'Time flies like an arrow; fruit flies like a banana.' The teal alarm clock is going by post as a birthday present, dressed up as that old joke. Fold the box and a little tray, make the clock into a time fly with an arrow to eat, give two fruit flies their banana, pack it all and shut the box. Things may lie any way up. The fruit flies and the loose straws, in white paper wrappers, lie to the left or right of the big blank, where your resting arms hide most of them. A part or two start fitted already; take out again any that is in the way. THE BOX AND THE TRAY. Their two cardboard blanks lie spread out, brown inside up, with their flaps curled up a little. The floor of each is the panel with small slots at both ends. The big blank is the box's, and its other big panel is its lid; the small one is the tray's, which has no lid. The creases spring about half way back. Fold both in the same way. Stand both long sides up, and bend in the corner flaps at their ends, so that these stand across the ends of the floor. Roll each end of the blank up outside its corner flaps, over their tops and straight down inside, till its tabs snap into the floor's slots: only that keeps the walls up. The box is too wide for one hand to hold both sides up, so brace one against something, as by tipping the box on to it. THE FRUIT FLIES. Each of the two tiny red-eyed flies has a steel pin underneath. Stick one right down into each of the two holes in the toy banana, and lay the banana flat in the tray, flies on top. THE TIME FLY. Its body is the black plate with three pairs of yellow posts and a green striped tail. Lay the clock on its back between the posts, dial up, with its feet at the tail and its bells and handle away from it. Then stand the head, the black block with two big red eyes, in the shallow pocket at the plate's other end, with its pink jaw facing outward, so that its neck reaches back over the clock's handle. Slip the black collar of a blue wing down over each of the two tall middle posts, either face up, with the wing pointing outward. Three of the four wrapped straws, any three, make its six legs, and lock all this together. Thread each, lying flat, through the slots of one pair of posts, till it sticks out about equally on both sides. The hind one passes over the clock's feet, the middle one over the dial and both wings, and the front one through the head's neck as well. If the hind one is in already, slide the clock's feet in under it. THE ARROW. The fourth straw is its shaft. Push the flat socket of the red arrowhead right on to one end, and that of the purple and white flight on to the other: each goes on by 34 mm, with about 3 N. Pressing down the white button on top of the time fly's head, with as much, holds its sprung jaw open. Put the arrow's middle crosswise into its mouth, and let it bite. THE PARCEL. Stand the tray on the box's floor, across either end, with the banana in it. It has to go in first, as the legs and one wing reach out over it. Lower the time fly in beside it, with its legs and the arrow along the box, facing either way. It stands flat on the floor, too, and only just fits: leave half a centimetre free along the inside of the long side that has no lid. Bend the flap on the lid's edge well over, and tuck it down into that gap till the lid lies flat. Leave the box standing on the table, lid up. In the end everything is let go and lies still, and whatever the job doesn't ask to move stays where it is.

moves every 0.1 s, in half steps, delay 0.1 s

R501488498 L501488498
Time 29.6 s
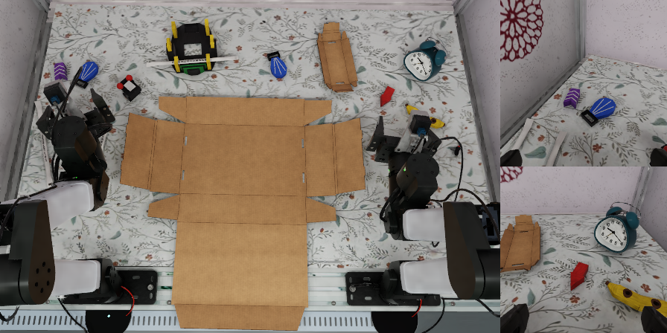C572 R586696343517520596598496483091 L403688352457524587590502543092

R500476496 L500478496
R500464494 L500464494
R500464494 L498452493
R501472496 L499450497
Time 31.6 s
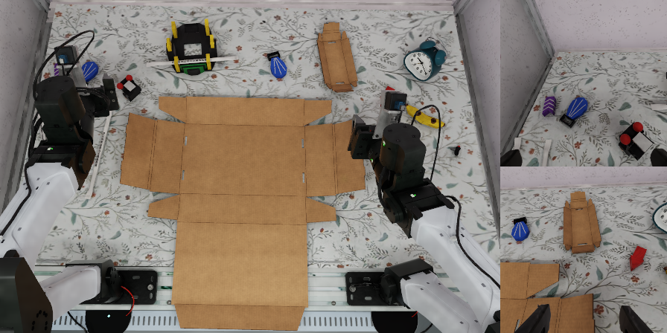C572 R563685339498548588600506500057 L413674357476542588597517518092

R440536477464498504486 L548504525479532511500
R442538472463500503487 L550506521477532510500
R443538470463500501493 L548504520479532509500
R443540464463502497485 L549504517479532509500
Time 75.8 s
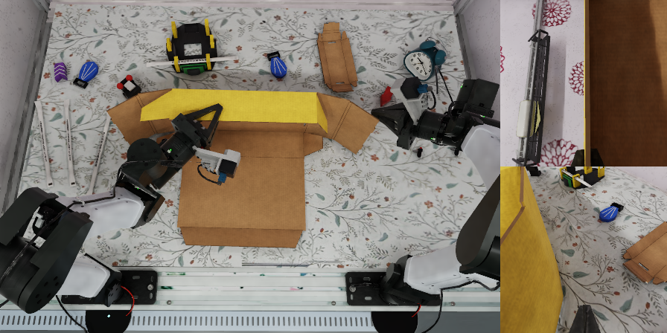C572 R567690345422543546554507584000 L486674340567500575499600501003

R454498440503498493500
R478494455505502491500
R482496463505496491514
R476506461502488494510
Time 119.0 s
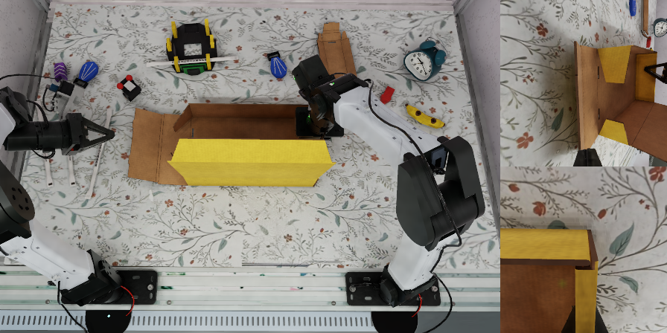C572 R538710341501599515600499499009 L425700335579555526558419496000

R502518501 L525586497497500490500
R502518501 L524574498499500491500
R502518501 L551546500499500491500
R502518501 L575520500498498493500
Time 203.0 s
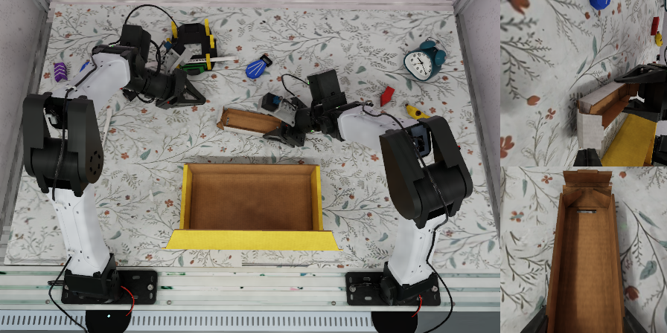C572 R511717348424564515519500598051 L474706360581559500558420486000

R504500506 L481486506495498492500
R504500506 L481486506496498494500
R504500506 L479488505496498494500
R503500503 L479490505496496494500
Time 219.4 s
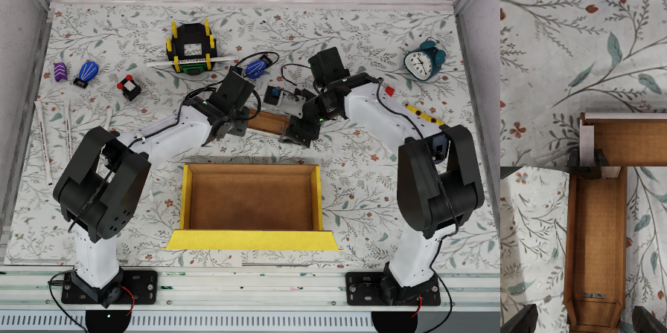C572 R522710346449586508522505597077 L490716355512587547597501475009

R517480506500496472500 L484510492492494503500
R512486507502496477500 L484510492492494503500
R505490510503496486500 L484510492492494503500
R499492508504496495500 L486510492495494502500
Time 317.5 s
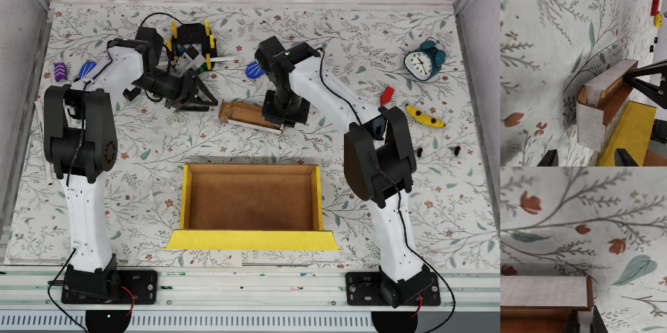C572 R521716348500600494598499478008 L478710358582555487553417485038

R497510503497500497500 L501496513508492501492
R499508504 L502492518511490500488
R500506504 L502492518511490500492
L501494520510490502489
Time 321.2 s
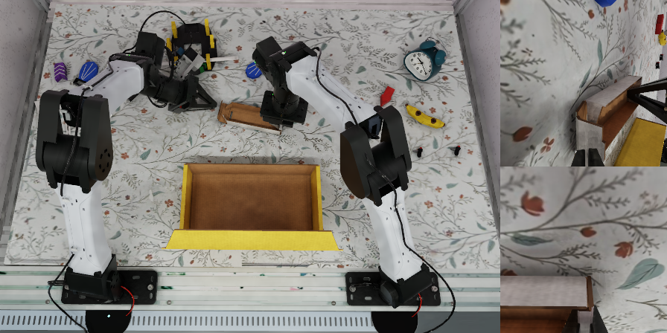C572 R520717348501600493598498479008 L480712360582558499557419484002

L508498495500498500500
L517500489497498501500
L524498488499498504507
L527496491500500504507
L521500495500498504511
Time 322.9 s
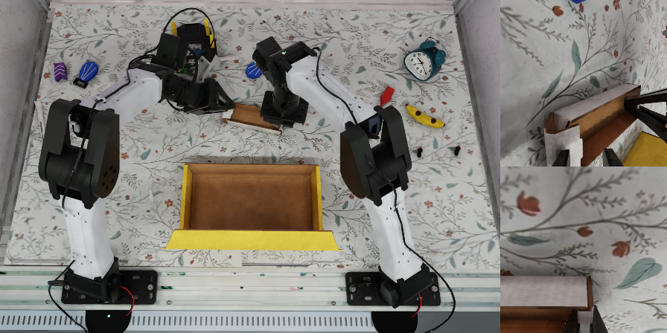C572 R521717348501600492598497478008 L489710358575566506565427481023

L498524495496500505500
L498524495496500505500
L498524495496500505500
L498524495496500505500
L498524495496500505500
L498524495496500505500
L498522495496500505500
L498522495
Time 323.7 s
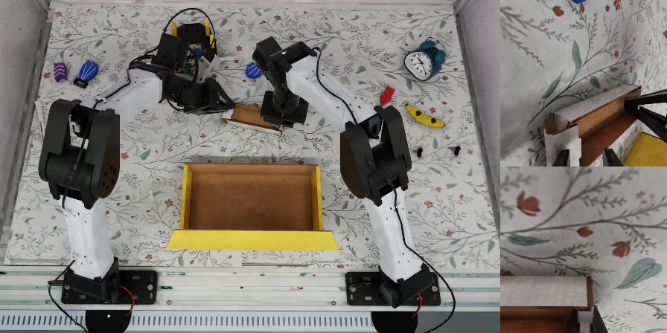C572 R521717348501600492598497478008 L489710358575566506566427482023

L498522495
L498522495
L498522495
L498522495
L498520495
L498520495
L498518495
L498518495
L498518495
L498518495
L498518495
L498518495
L498518495
L498516495
L498516495
L498516495
L498516495
L498516495
L498516495
L498516495
L498516495
L498516495
L498516495
L498516495
L498516495
L498516495
L498516495
L498516495
L498516495
L498516495
L498516495
L496516494
L496516494
L496516494
L496516494
L496516494
L496516494
L496516494
L496516494
L496516494
L496516494
L490504498
L484490503497500501500
L475490503495500502507
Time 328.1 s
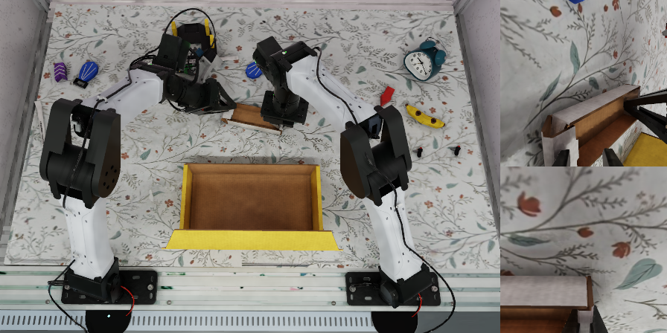C572 R521717348501600492598497478008 L490710358575565505565426481023

L469488503493498502507
L464492504494498500511
L455496506494498500508
L457506507494496500507
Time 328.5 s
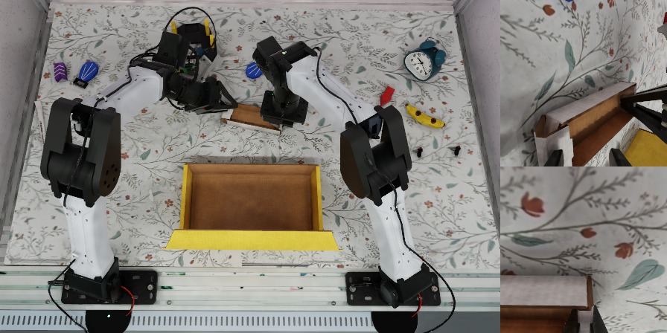C572 R520717348500600493598498479008 L490709358576564503564426480034

L459516508495494502500
L466516506496494505500
L471522504495494507500
L475526503495494507500
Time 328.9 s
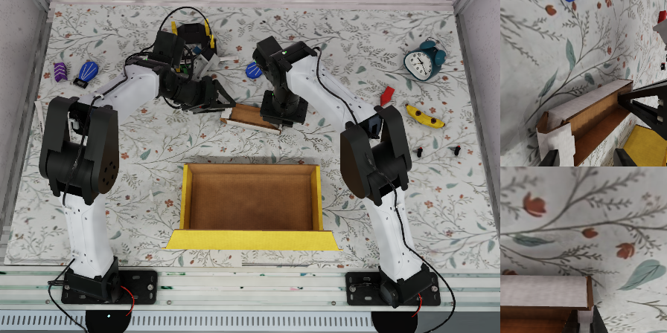C572 R520717348500600493598498479008 L489709358578562502561424480038

L476528502495494507500
L480530501495494509500
L485532501495494509500
L485532501495494509500
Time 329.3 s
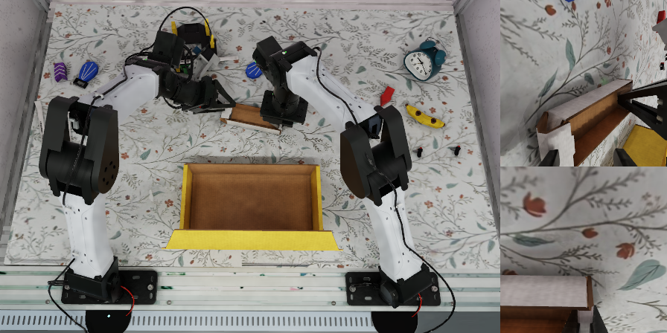C572 R520717348500600493598498479008 L489709358579562502561423480038

L482532502495492509500
L480530503495492509500
L480530503495492509500
L480532503495492509500
L480532503495492509500
L480532503495492509500
L480532503494492511500
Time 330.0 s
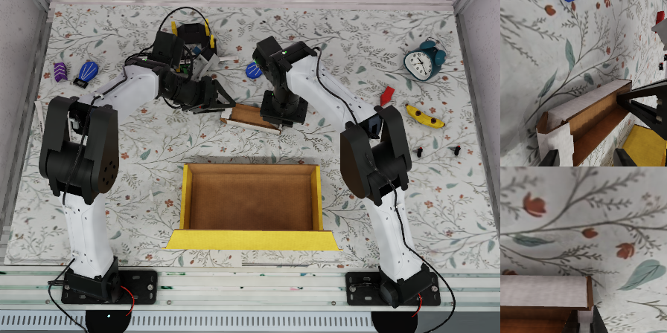C572 R520717348500600493598498479008 L489709358579561502560423480038

L480532503494492511500
L480532503496492511500
L480532503496492511500
L480532503494492511500
L480532503494492511500
L480532503496492511500
L480532503496492511500
L480532503496492511500
L480532503494492511500
L480532503494492511500
L480532503496492511500
L480532503496492511500
L480532503496492511500
L480532503496492511500
L480532503496492511500
L480530503496492511500
L480532503496492511500
L480532503496492511500
L480532503496492511500
L478532502496492511500
L478532502496492511500
L480530503496492511500
L478532502496492511500
L478532502496492511500
L478532502496492511500
L478532502496492511500
L478532502495492513500
L478532502495492513500
L478532502495492513500
L478532502495492513500
L478532502495492513500
L478532502495492513500
L478532502495492513500
L478532502495492513500
L478532502495492513500
L478532502493492512500
L478532502495492513500
L478532502495492513500
L478532502495492513500
L478532502493492512500
L478532502495492513500
L478532502495492513500
L478532502495492513500
L478532502495492513500
L478532502495492513500
L478532502493492512500
L478532502493492512500
L478532502495492513500
L478532502495492513500
L478532502493492512500
L478532502493492512500
L478532502493492512500
L478532502495492513500
L478532502495492513500
L478532502493492512500
L478532502493492512500
L478532502495492513500
L478532502495492513500
L478532502495492513500
L478532502493492512500
L487510501496494509500
L497488501499498504500
L491482501497494507500
L485474501493492512500
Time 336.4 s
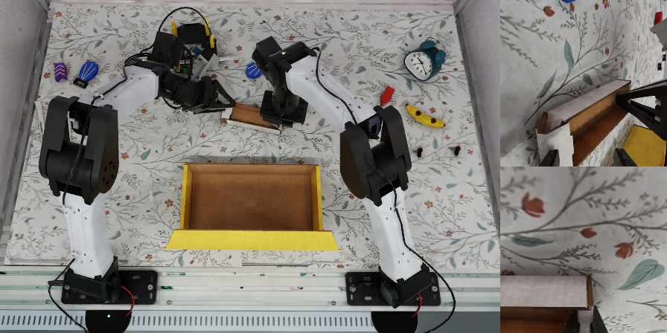C572 R520717348501600493598498478008 L489709358580561502560422480038

L478476502494492511500
L470476506496492509500
L467476507498492506500
L467476507499494504500
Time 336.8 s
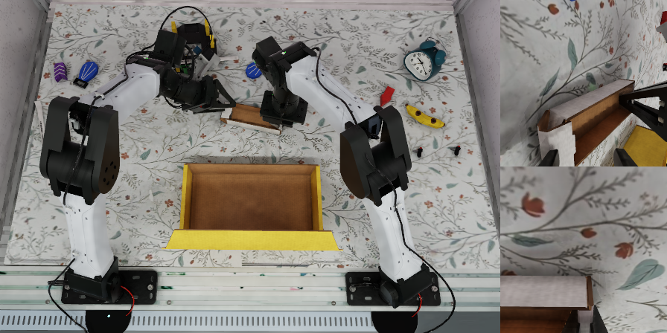C572 R520717348501600493598498478008 L488709358577564501563424481039

L463476507499494504500
L463474507
R496502505 L478462513507498494500
R496502505 L487456517510500491500
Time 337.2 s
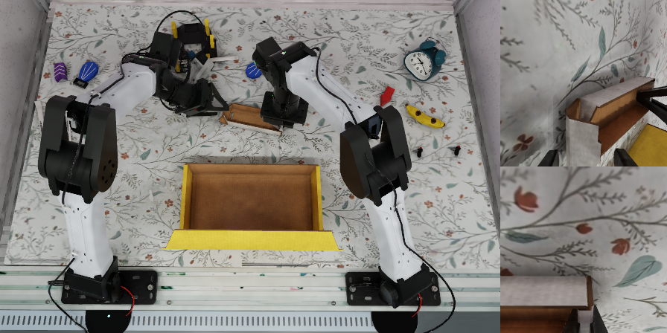C572 R521717348502600492598497478008 L484712357572569500568428487039

R496502505 L494454517511500489500
R496502505 L495452518511500489500
R496502505 L497452518511500489500
R496502505 L497452518509500488500
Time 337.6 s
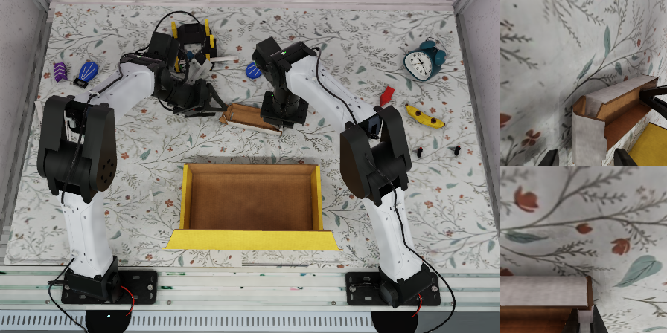C572 R521717348502600492598497478008 L483712357572569500569429487039

R496502505 L497452518511500489500
R496502505 L497450520511498489500
R496502505 L498448523511498487500
R497500503 L498446523511498487500
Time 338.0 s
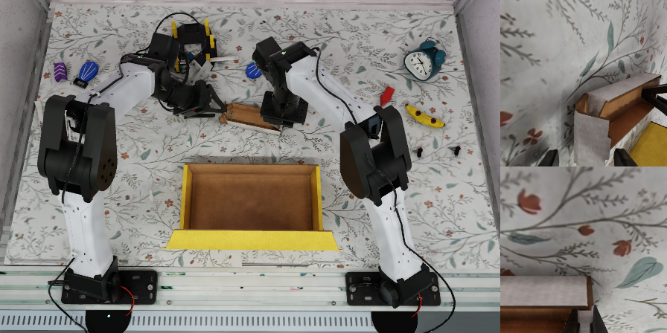C572 R520717348501600492598497478008 L483713356572570499569429487039

L498446523511498487500
L498446523511498487500
L498446523511498487500
L498446523511498487500
L501448520511500487500
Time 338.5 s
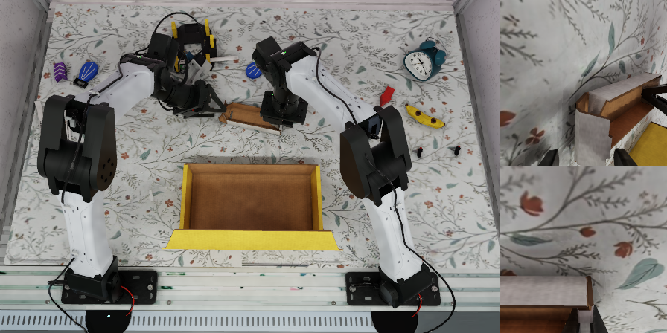C572 R520717348501600493598497478008 L482713356572570499569429487039

L506450517511500489500
L508456512510502491500
L510460508509502493500
L508462507509502493500
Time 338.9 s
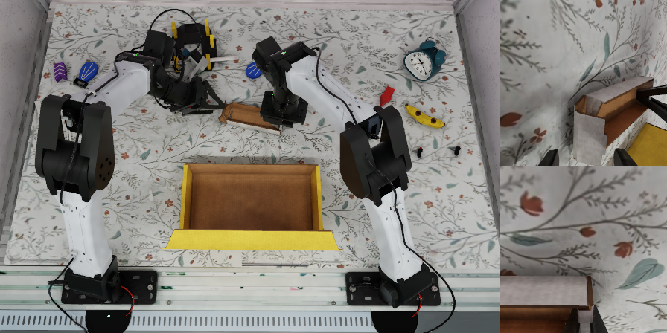C572 R520717348501600493598497478008 L481711358573568500567427488039

L508462507508502495500
L508462507508502495500
L508462507508502495500
L508464507508502495500
L507464505508502495500
L507466505508502495500
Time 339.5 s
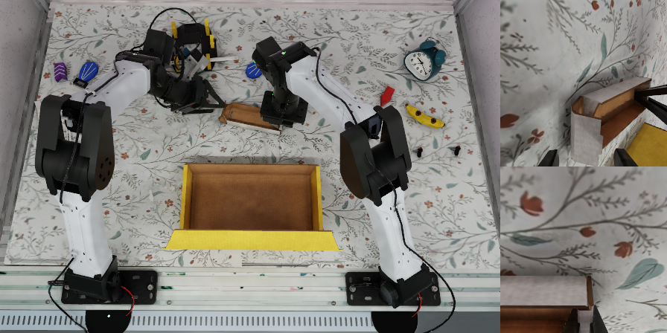C572 R520717348501600493598497478008 L481711358574567501567427487039

L507468505508502497500
L505472504508502497500
L505472504508502497500
L505472504508502497500
L505472504508502497500
L505472504508502497500
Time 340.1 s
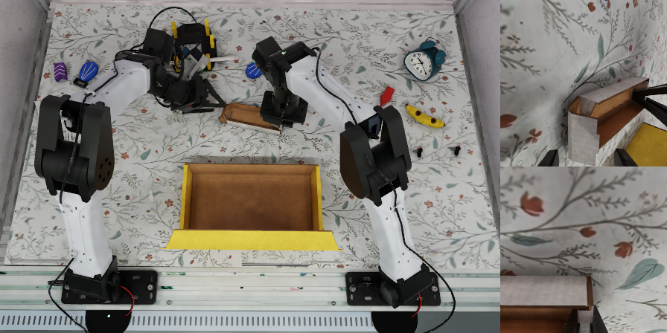C572 R520717348501600493598497478008 L482710359574567501567427486039

L505474504506500496500
L506484502
L504494501
hold
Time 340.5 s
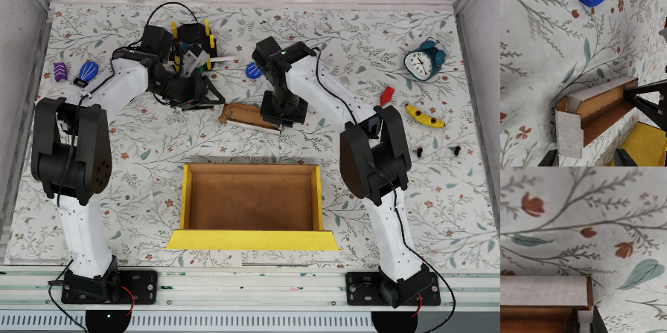C572 R520717348501600493598497478008 L482707359575566503565426484039

hold
hold
hold
hold
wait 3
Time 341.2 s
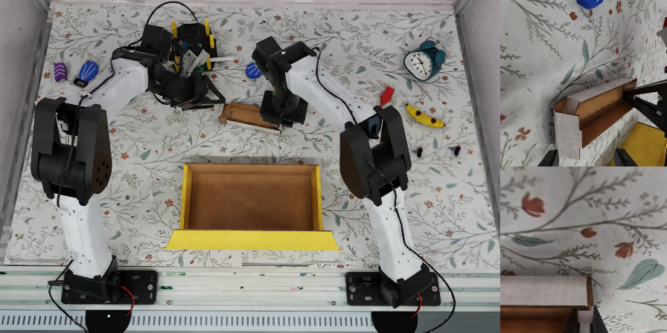C572 R520717348501600493598497478008 L482706359575566503565426484039

L499504497
L501514496
L504522495
L504532495
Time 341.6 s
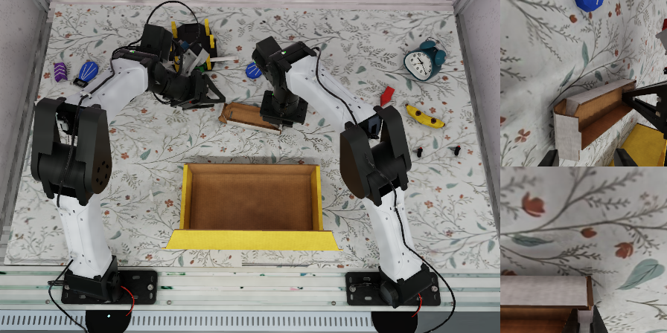C572 R520717348501600493598497478008 L482706360575565504565426484039

L502536494
L502536494
L505538493
L505542491493502502500
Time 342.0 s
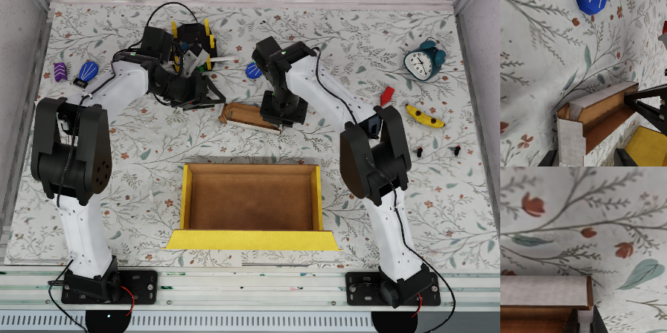C572 R520717348501600493598497478008 L482707360576565505565426483039

L506542489493502502500
L509546486492502503500
L512550485490502503500
L509550486490500503500
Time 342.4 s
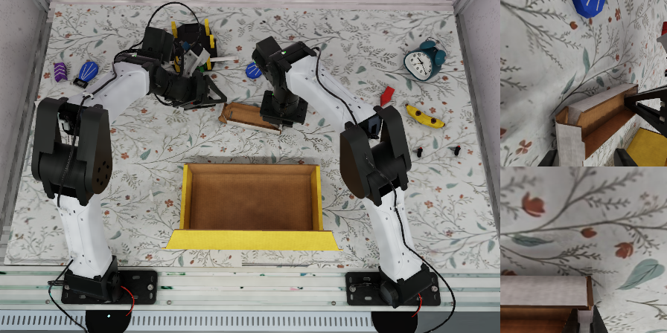C572 R520717348501600493598497478008 L483708361576564506564426481039

L505548487490500503500
L501544487490500503500
L500540489490500505500
L498540489490500505500
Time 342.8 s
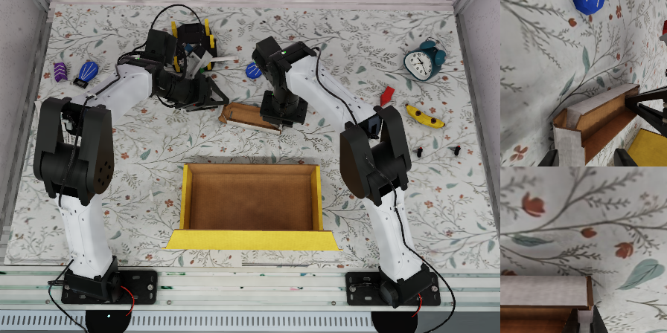C572 R520717348501600493598497478008 L484709360576564506564426481039

L498540489490500505500
L498540489490500505500
L498540489490500505500
L498540489490500505500
L500536489492500503500
L499524491495500502500
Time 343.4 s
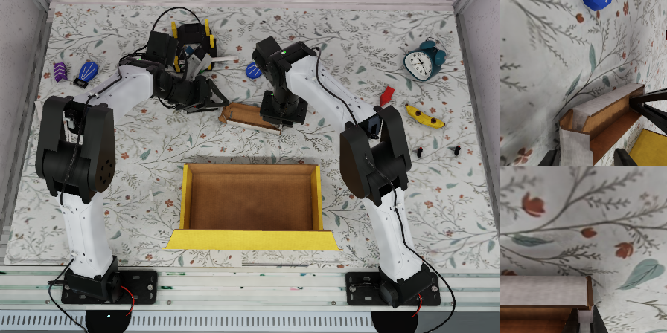C572 R520717348501600493598497478008 L484712360576565504565425483039

L500512496
hold
hold
hold
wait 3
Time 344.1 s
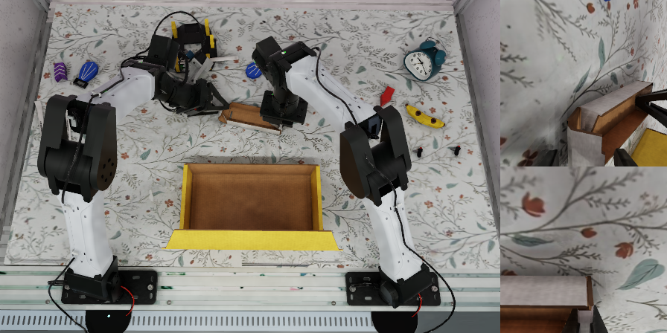C572 R520717348501600493598497478008 L484713359576565503565425484039

hold
L504502500
L510500497
L514500497
L517500496
L516498497
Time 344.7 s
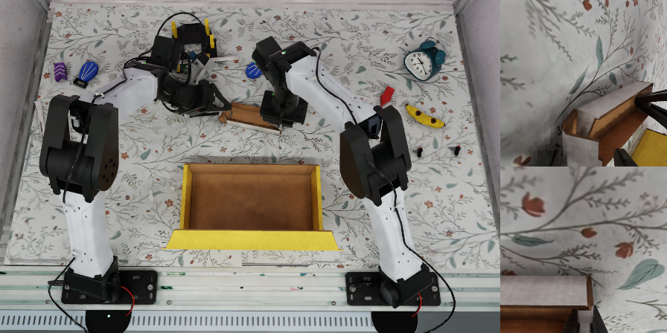C572 R520717348501600493598497478008 L486714358576565503565425484039

L515496499
L513494501502498501494
L515494501503498503494
L517494500504498506490
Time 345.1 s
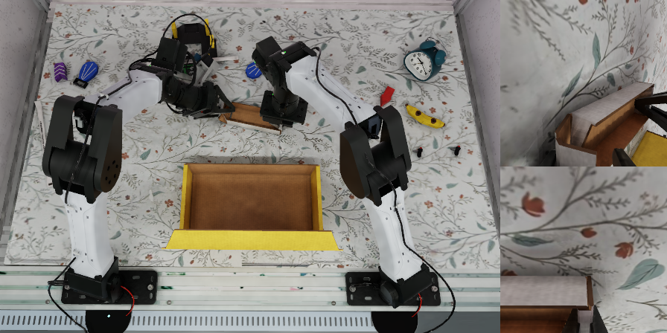C572 R520717348501600493598497478008 L488714358575566503565426485037

L520494499508498507493
L515492501507498505500
L507486503506498502500
L506486502
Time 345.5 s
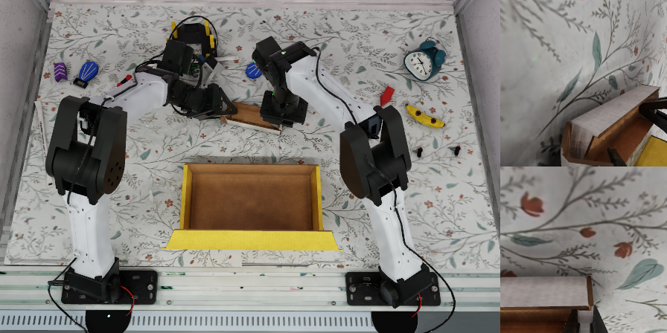C572 R520717348501600493598497478008 L490716357574568504567428485027

L506486502506500502500
L506486502507500503500
L504486501507500503500
L504486501507500503500
L504486501506500502500
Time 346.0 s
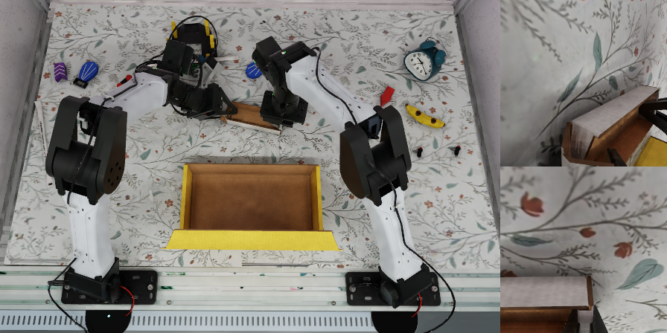C572 R520717348501600493598497478008 L490716357574568504567428486027

L506486502506500502500
L504486501506500502500
L504486501506500502500
L504486501506500502500
L504486501506500502500
L504486501506500502500
L504486501506500502500
L504486501
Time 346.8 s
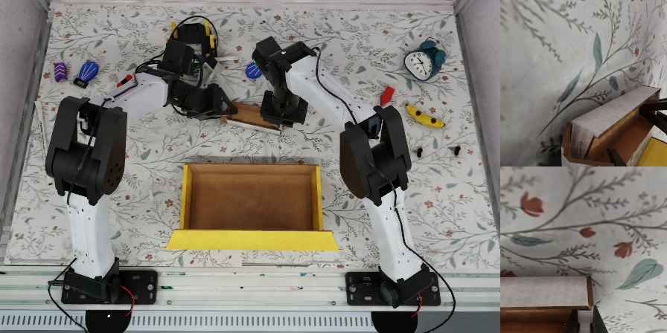C572 R520717348501600493598497478008 L490716357573568504568428485027

L504486501
L504486501
L504486501
L504486501
